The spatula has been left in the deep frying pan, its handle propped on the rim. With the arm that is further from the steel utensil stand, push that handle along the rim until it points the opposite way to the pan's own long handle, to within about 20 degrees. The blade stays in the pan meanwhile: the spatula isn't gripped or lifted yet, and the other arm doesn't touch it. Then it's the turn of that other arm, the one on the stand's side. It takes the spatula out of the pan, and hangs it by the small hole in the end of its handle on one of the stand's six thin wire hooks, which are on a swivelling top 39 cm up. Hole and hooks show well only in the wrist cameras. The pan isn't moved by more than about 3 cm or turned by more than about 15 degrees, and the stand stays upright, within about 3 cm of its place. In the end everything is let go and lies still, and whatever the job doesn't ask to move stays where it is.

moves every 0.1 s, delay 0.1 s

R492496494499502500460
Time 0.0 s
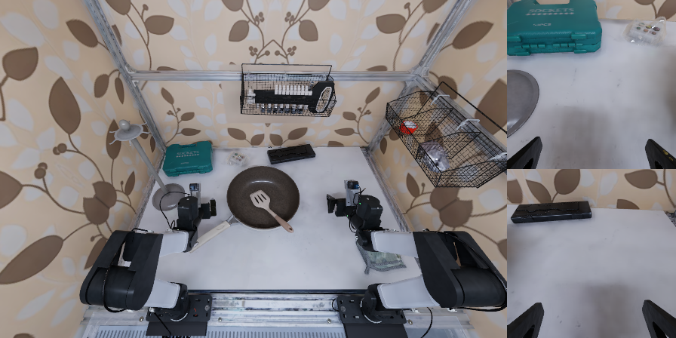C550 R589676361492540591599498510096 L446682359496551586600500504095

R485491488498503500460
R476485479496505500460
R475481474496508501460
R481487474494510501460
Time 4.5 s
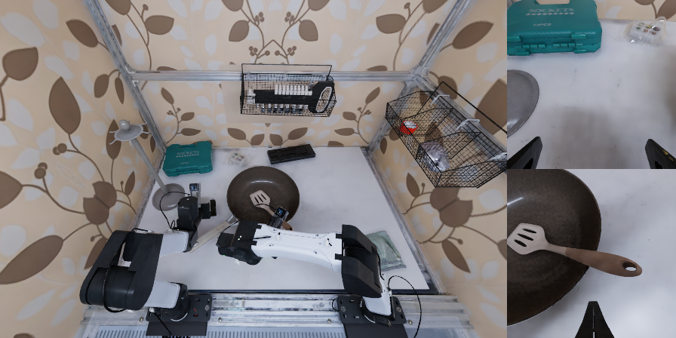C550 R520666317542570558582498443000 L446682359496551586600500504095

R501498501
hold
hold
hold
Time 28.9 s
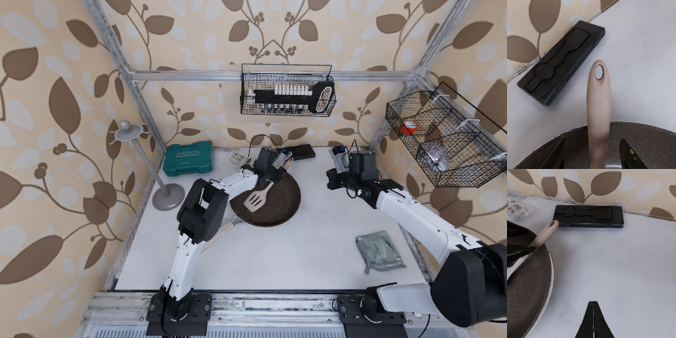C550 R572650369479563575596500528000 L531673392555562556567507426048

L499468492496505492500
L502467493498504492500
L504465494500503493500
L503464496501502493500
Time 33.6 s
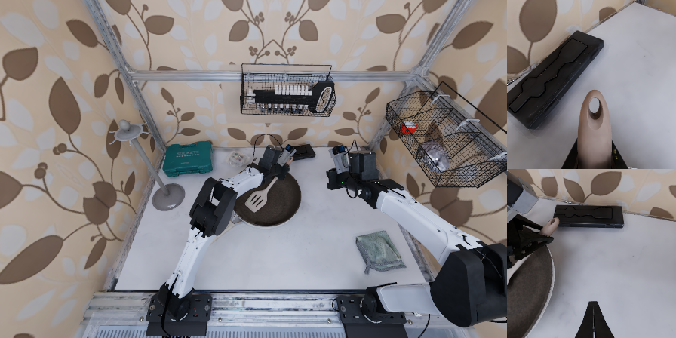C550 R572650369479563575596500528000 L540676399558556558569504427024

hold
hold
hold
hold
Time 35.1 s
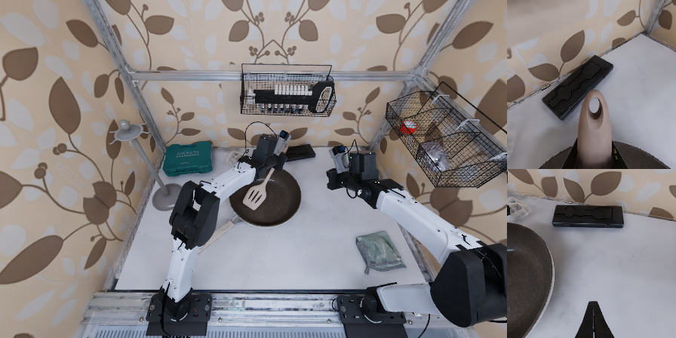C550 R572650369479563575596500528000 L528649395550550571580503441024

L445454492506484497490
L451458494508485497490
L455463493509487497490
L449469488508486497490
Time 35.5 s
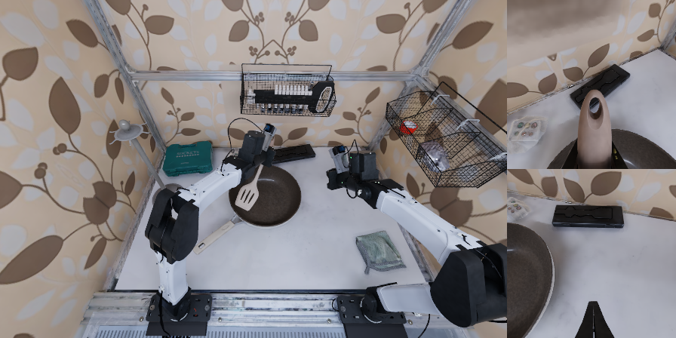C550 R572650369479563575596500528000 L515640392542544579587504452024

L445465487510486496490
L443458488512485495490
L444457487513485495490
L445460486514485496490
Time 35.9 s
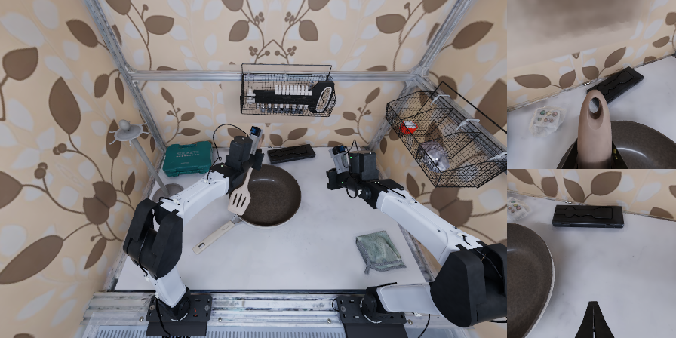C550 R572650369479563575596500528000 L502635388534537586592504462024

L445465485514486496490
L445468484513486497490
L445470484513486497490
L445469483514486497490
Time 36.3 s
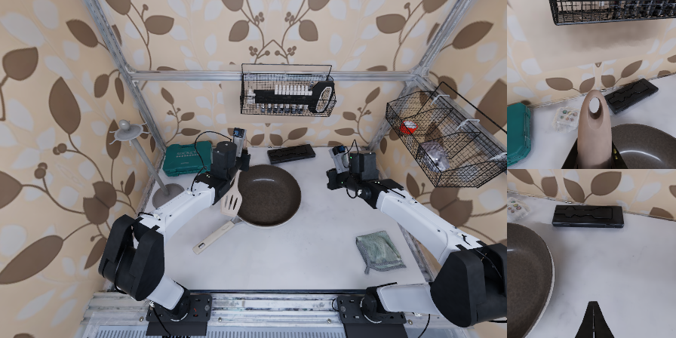C550 R572650369479563575596500528000 L488630384525528593596504473024

L446470481515486497490
L445472480515486498490
L446473479515486499490
L446474479515486499490
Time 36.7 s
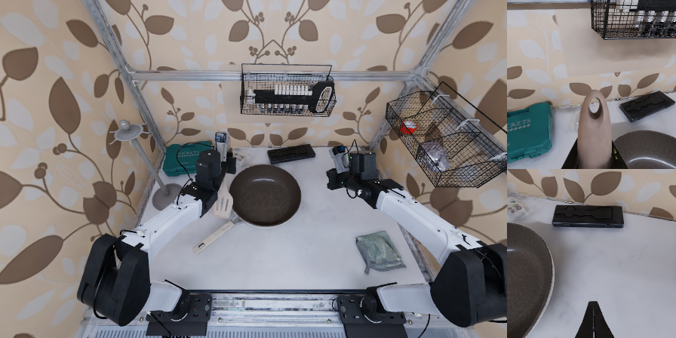C550 R572650369479563575596500528000 L474626379514516598599503485024

L447475478515486500490
L447476477515486501490
L448478477515486501490
L448479476515486502490
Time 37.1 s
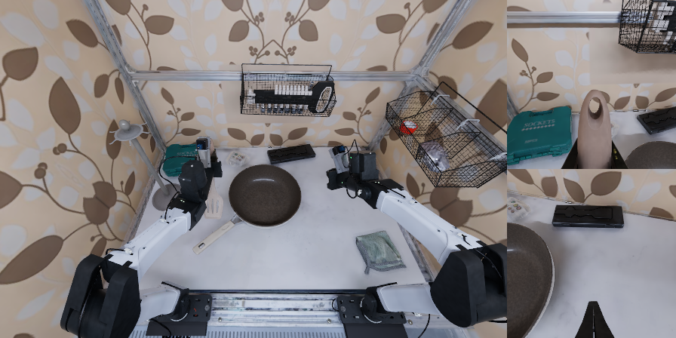C550 R572650369479563575596500528000 L460623374503505600600502497024

L449480475516486502490
L450481474515487503490
L450482473516487503490
L451482472516487504490
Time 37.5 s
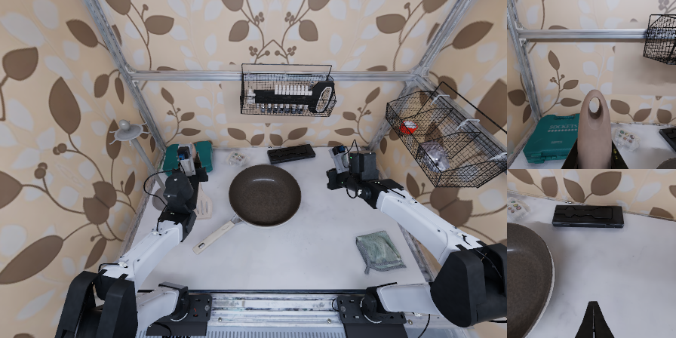C550 R572650369479563575596500528000 L445622368490492599599502510024

L454483472516488504490
L456483472515489505490
L457482472516489505490
L461483473515490506490
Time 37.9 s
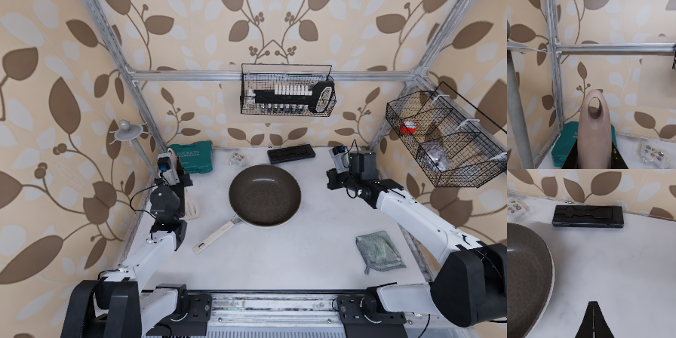C550 R572650369479563575596500528000 L430621362477480595597502524024

L473484478512493505490
L478487482510495505490
L481491486507496505490
L479497488505495505490
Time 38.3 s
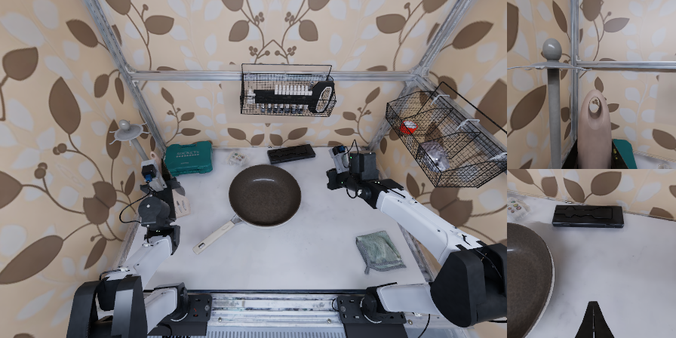C550 R572650369479563575596500528000 L422617357471468590595501531024

L482498489504495504490
L486499490503496504490
L488499491502497503490
L489499492502497503490
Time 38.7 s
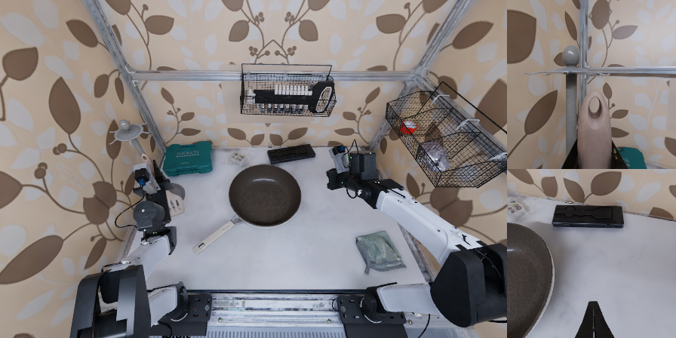C550 R572650369479563575596500528000 L417617356469464588594501534024

L489500492501497503490
L489502493501497502490
L489502492501497502490
L492503494500497502490
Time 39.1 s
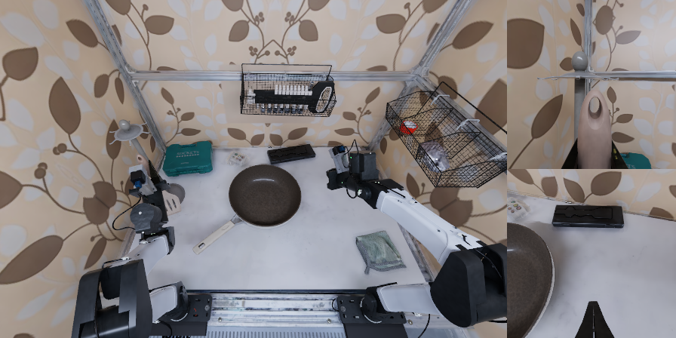C550 R572650369479563575596500528000 L414616355467460586593502536024

L495503495
L497503495
L497503496
L496505496497498501490
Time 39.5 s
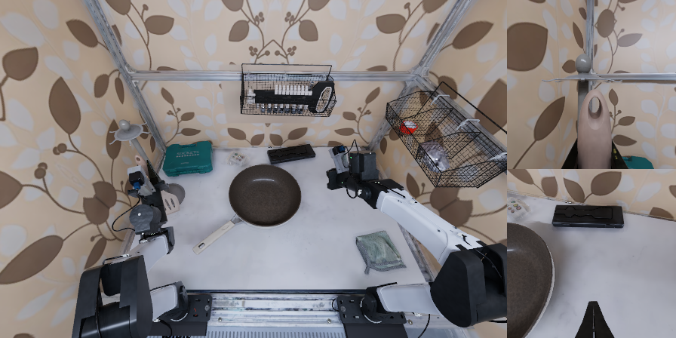C550 R572650369479563575596500528000 L414615354467459585593501537024

L496505497497498500490
L496504497497498501490
L498502498
L499501498
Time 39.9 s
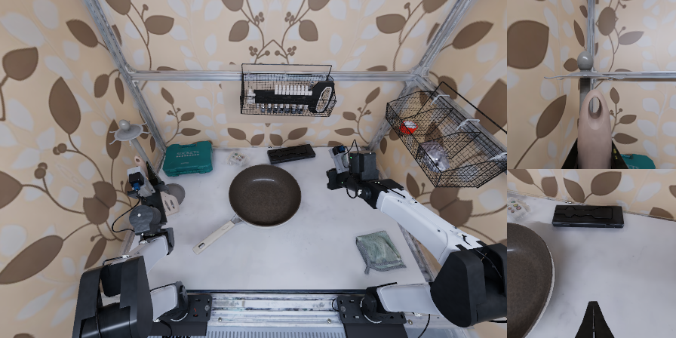C550 R572650369479563575596500528000 L413616353466460585593502538024

hold
L500502500
hold
hold
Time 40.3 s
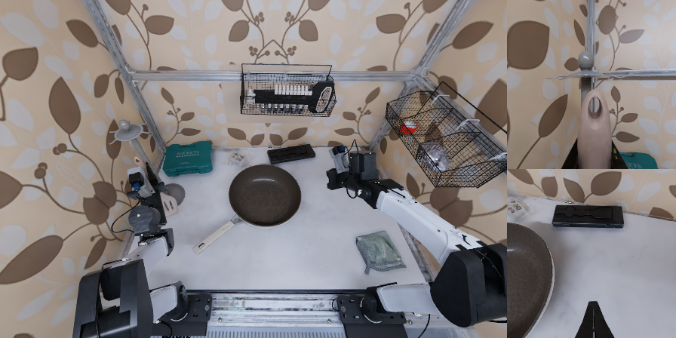C550 R572650369479563575596500528000 L413617353466461586592503538024

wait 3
L499496500
L498494500
L496489501501499500490
L496485502501498500490
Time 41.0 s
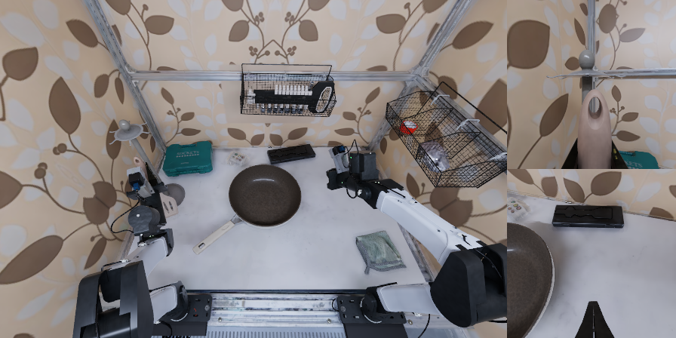C550 R572650369479563575596500528000 L412617353465462586592504539024

L494481506
L492478508501498501490
L491481511
L492487512
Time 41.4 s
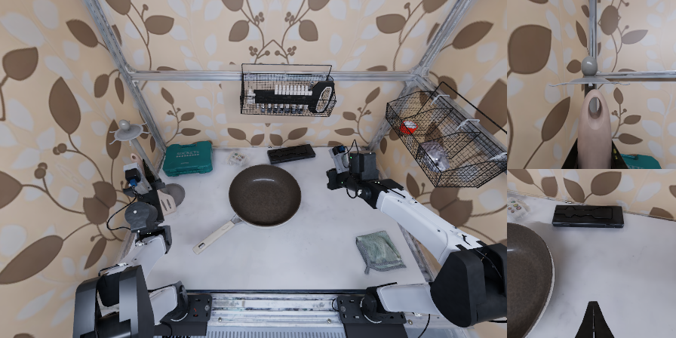C550 R572650369479563575596500528000 L411613354464461585591504540024

L494491513
L495496511
L496497511
L496495511
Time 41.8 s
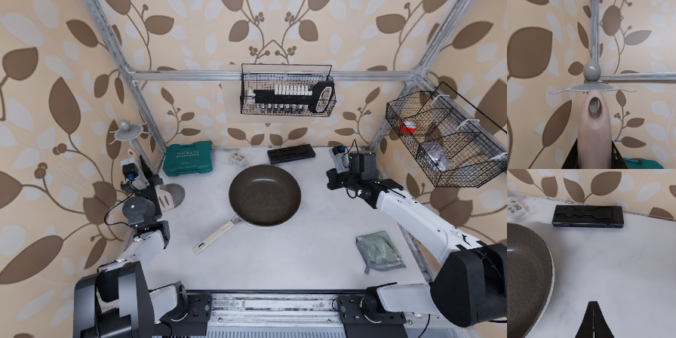C550 R572650369479563575596500528000 L409612356464462585591504541024

L495494513
L495493513
L497493510
L498492506
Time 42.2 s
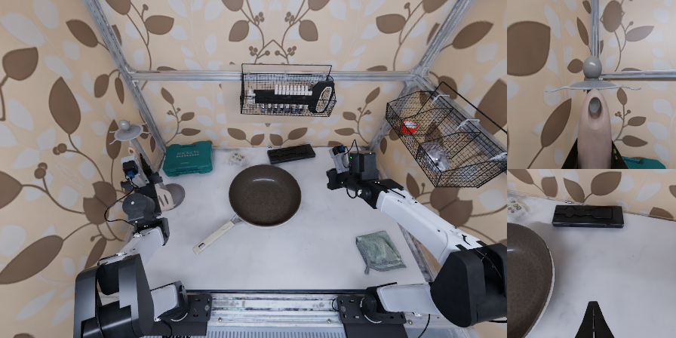C550 R572650369479563575596500528000 L408613359463463585591505541024

L499491504
L499491504503500501490
L499491504503500501490
L499491504503500501490
L500492503503500501490
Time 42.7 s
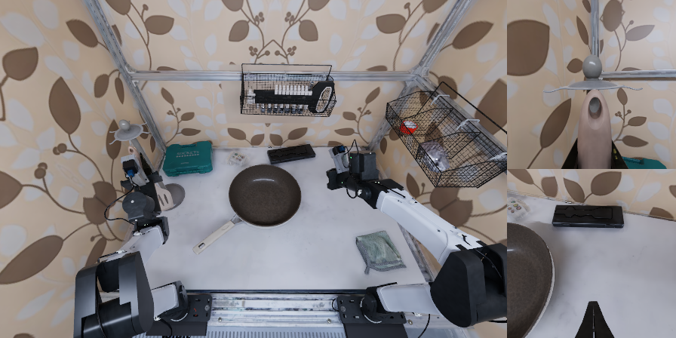C550 R572650369479563575596500528000 L408612360464463585591505541024

L500493501
L501496500
L501498500
hold
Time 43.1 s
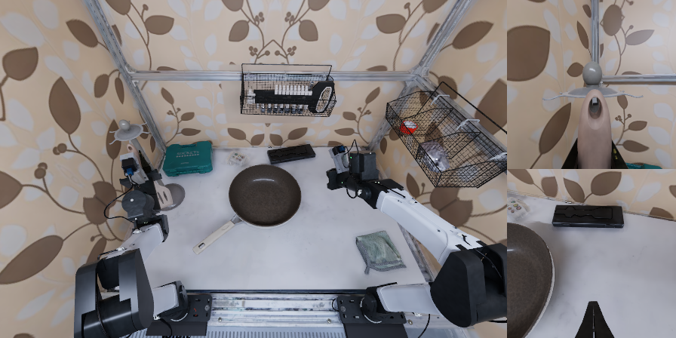C550 R572650369479563575596500528000 L408610360464460584591504541024

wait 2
L501501502
L501501503
L499501504
L497501504
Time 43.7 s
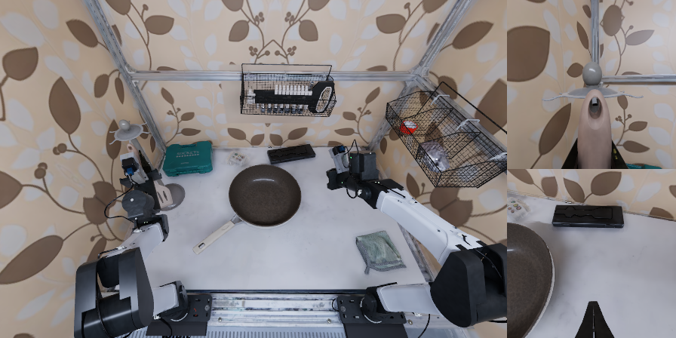C550 R572650369479563575596500528000 L407611361464461585591505541024

L498500503
hold
hold
hold
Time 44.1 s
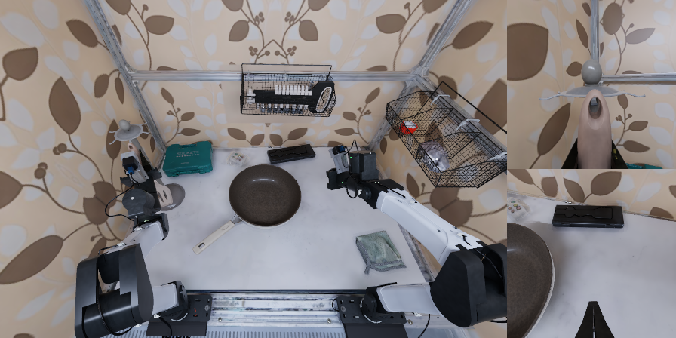C550 R572650369479563575596500528000 L407611361464461585591505541024

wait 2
L499499501
L498498503
L498499505
L498500506
L497502506499500499490
L497501505
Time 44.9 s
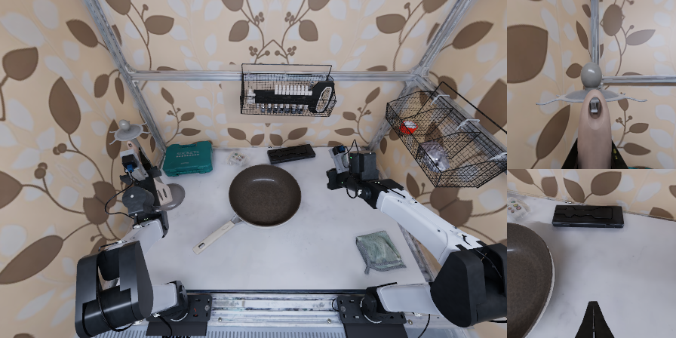C550 R572650369479563575596500528000 L406610363464460584591505541024

L497502505
L497502506
L497505504498500499490
L498508502497500499490
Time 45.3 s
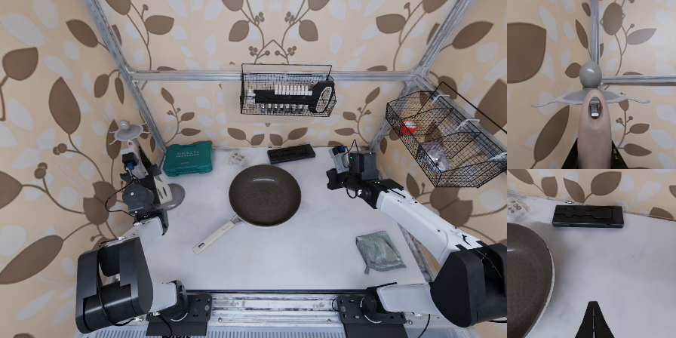C550 R572650369479563575596500528000 L406610365464461584591505541024

L498509500497500499490
L498509500497500499490
L498509500497500499490
L499509500497500499490
L499509500497500499490
L499509500497500499490
L499509500497500499490
L499508500
L499506500
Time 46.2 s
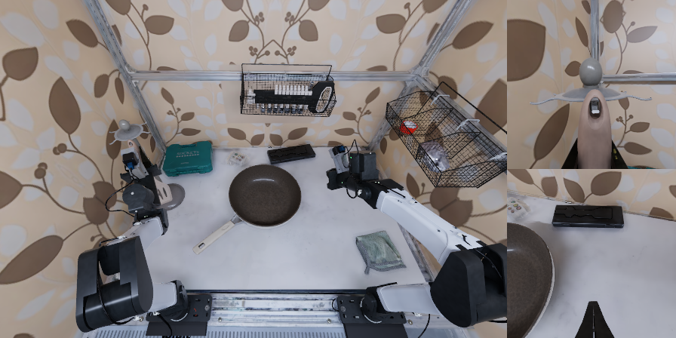C550 R572650369479563575596500528000 L406612365463462585591505541024

L500502500
hold
hold
L500500499500500499527
L500500499500500499527
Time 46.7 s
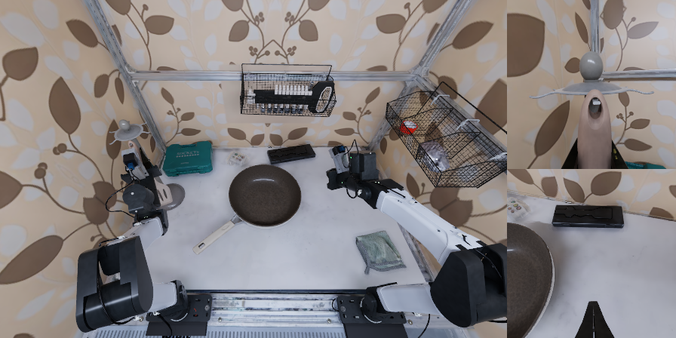C550 R572650369479563575596500528000 L406612365463463585591505541027

L500500499500500500522
L500500499
hold
L500499500
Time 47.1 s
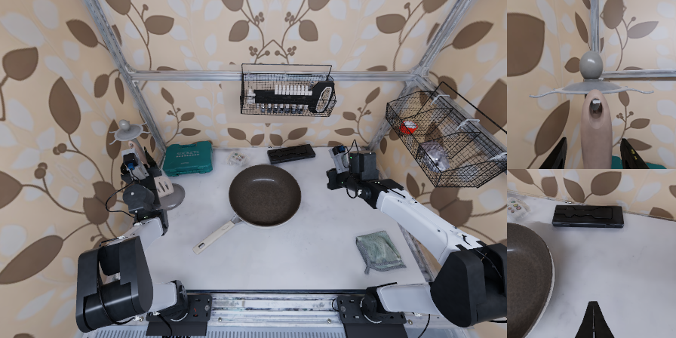C550 R572650369479563575596500528000 L406612365463463586591505541049

L503499494
L506500489
L509500482
L511499480
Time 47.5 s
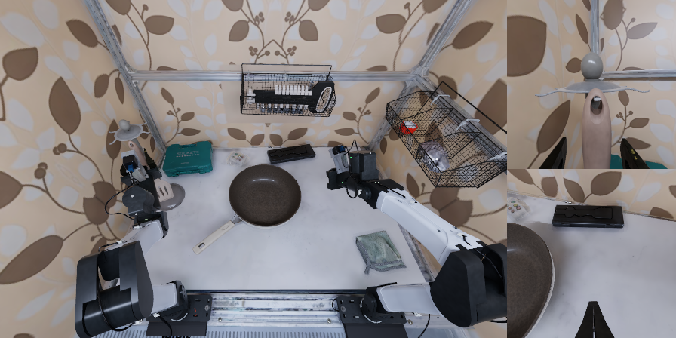C550 R572650369479563575596500528000 L407612361463463585591505541049

L510500483
L508502486
L508504491
L507506493
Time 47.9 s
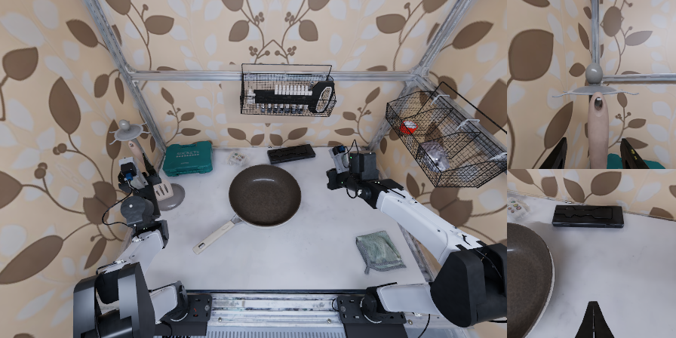C550 R572650369479563575596500528000 L409611355464462585591505541049

L506505494
L505504495
L505504495
L505504495
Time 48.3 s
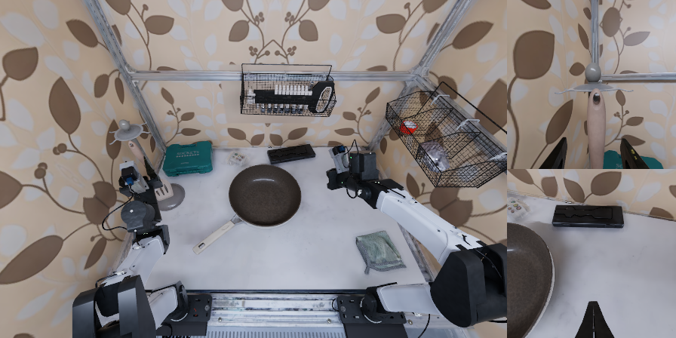C550 R572650369479563575596500528000 L411611352464462585591504541049

L504504497
L503504499
L502504502
L501504502
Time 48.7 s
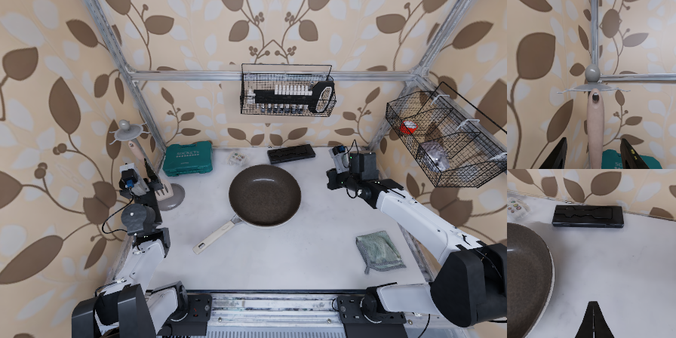C550 R572650369479563575596500528000 L412611351464462585591504541049

L501503502
L501503502
L501502502
L500502501
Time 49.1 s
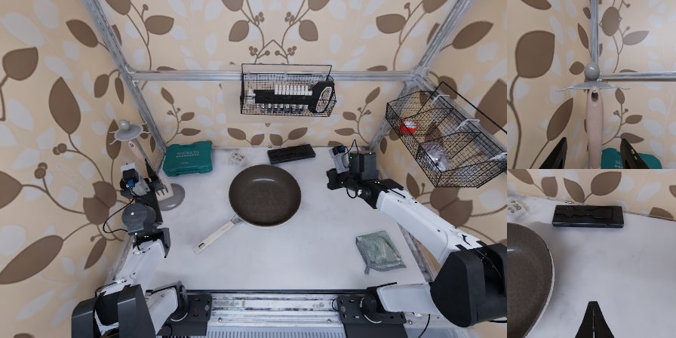C550 R572650369479563575596500528000 L412612351464463585591505541049

hold
hold
hold
hold
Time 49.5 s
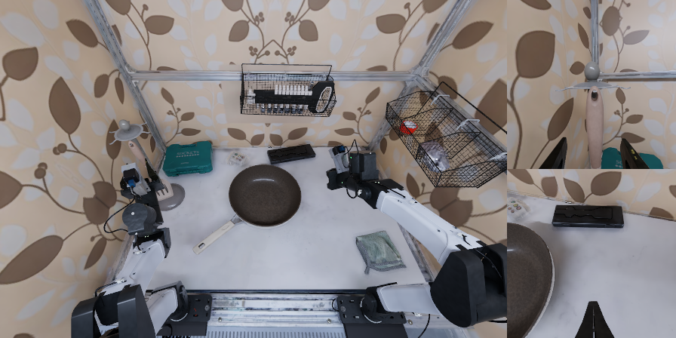C550 R572650369479563575596500528000 L412612351463463585591505542049

hold
hold
hold
hold
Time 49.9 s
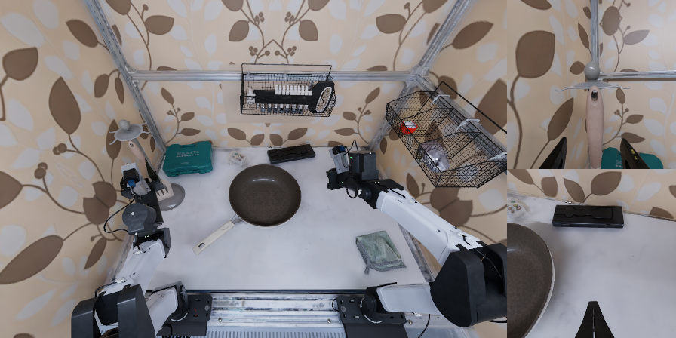C550 R572650369479563575596500528000 L412612351463463585591505542049

hold
hold
hold
hold
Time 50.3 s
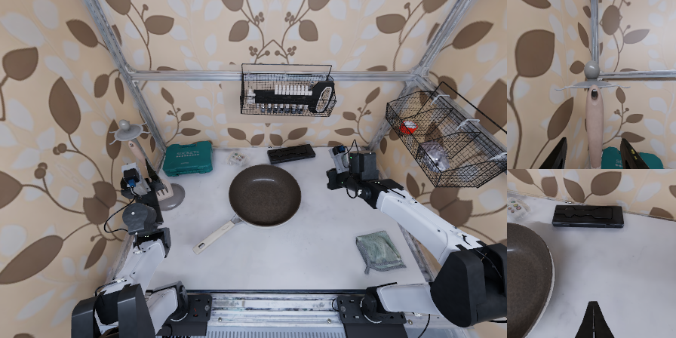C550 R572650369479563575596500528000 L412612351463463585591505541049

hold
hold
hold
hold
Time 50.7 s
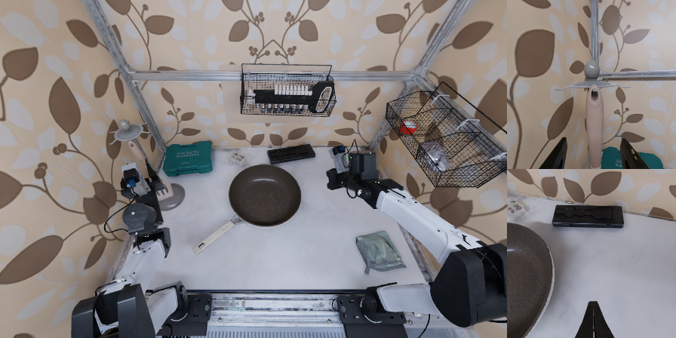C550 R572650369479563575596500528000 L412612351463463585591505541049

done
